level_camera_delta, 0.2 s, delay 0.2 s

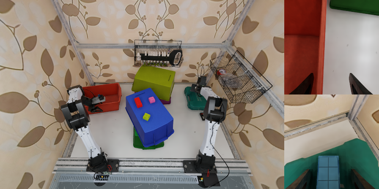R 494 817 750, 27 71 65, 92 0 -39, 67. L -323 775 525, 62 78 10, 18 -2 -98, 61. Camera 888, -1 76 65, 100 1 0

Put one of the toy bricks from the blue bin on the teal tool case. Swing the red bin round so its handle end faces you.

R494471493501499499501 L489470513509500507501
